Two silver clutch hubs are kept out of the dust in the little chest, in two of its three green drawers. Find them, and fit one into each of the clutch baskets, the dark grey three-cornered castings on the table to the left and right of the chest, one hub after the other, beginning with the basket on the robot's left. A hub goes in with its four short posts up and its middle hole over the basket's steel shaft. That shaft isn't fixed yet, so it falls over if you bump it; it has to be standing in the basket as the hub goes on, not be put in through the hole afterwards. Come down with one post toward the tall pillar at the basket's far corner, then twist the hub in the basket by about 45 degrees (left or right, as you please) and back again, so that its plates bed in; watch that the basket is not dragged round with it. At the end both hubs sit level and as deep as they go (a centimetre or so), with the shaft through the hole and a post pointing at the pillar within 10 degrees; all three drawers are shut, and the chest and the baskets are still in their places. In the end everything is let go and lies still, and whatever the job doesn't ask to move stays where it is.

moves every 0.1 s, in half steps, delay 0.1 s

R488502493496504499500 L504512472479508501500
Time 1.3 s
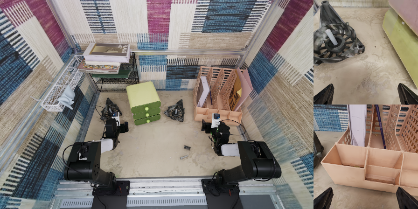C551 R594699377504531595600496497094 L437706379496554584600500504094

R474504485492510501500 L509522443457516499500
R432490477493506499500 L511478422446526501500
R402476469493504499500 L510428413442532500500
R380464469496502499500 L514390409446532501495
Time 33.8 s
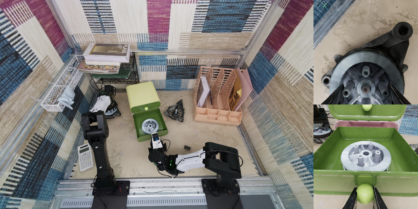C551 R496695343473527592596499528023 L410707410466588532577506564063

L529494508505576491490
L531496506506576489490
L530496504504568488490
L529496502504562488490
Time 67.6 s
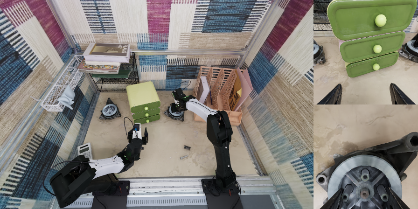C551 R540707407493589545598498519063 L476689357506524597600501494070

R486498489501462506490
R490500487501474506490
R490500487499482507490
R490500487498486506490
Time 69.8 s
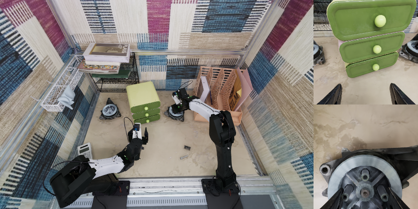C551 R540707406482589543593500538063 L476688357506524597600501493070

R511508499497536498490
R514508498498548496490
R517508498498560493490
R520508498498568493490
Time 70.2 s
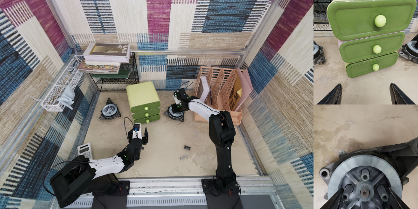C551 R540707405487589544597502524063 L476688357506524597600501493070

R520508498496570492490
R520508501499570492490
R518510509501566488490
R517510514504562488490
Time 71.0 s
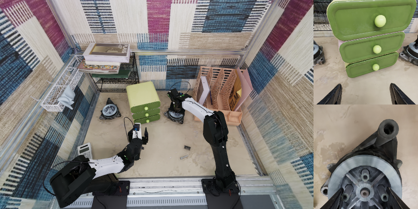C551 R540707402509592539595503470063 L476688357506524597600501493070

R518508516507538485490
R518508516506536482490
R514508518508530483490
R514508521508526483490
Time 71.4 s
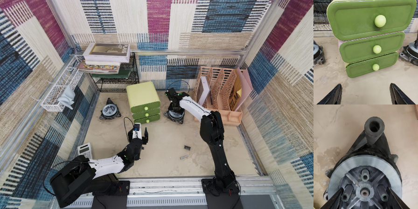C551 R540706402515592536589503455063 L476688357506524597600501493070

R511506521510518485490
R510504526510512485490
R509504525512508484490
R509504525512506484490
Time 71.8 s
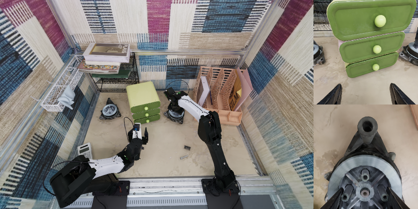C551 R540706402518592534585502448063 L476688357506524597600501493070

R509506525512504484490
R509506525511504483490
R509506525511502483490
R509506525511502483490
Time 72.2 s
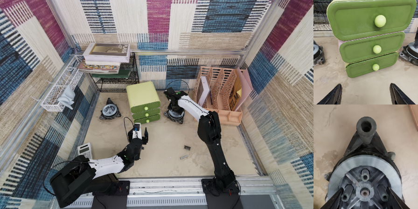C551 R540706402519592534585502447063 L476688357506524597600501493070

R510504523511502486490
R512504520509502489490
R514502518507502491490
R513502516507502495490
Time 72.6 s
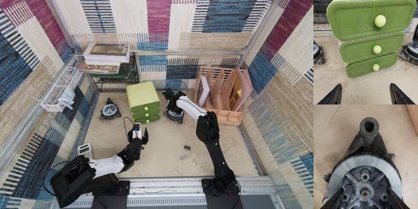C551 R540707404523591536585500447063 L476688357506524597600501493070

R511500511504502495490
R508500506
R506500502
R506498499
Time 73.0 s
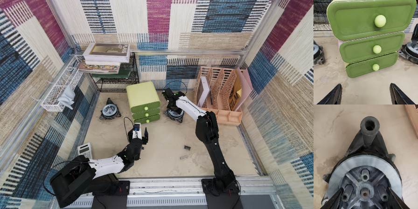C551 R540707405524589538585500447063 L476688357506524597600501493070

R506498499
R506498499
R506498499
R504500498
R504498498
R504498498
R504498498
R504500498
R504502498
R504504498
R507502495498502499514
R509500489495502496513
R502472494500496497513
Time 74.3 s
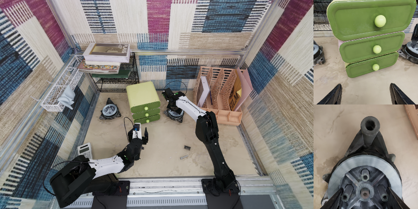C551 R541707406525589539585499447069 L476688357506524597600501493070

R490454490497490500500
R475436470502466501500
R466422453506444499500
R472430429505436497500
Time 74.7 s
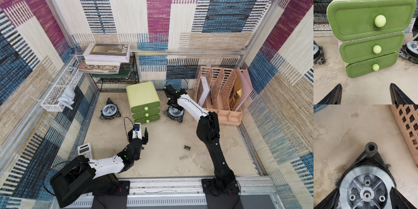C551 R542698408525585546587501451075 L476688357506524597600501493070

R460436428506434499500
R461470436499448502500
R466504443492462501500
R469530455485476503500
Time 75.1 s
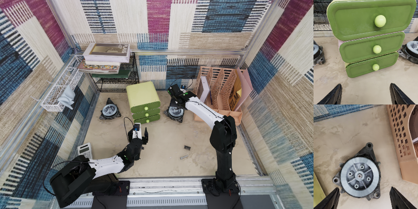C551 R542683400517580558596500472075 L476688357506524597600501493070

R470540461483482505500
R469536465484484508500
R469536465484486508500
R470532464484486508500
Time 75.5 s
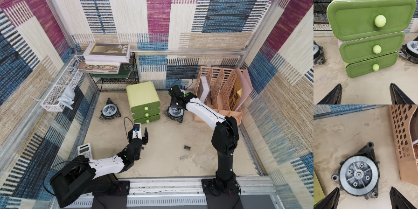C551 R542683399516579559597498476075 L476688357506524597600501493070

R470532464484488508500
R474526469487490507500
R481516479489492507500
R490508487493496505500
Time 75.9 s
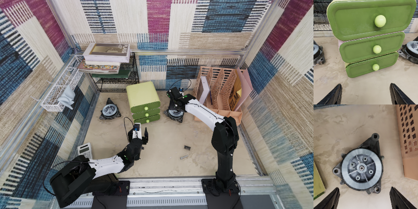C551 R539687396512582556598498480075 L476688357506524597600501493070

R498502493
R502502494
R502502497
R504502498
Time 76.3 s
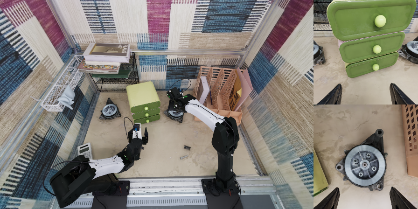C551 R538687395510583554598500482075 L476688357506524597600501493070

hold
hold
hold
hold
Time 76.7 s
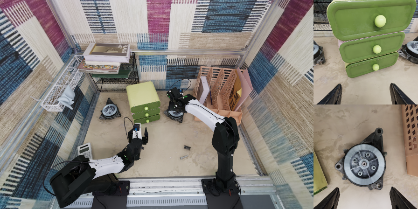C551 R538687395510584554598500482075 L476688357506524597600501493070

hold
hold
hold
hold
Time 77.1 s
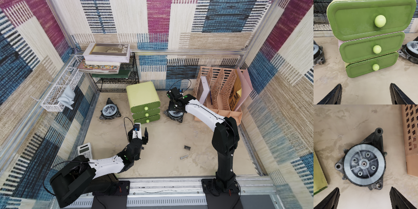C551 R538687395510584554598500482075 L476688357506524597600501493070

hold
hold
hold
hold
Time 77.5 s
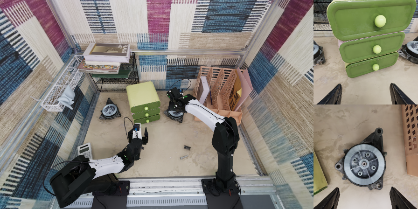C551 R538687395510584554598500482075 L476688357506524597600501493070

hold
hold
hold
hold
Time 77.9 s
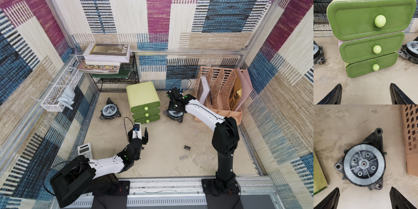C551 R538687395510584554598500482075 L476688357506524597600501493070

done
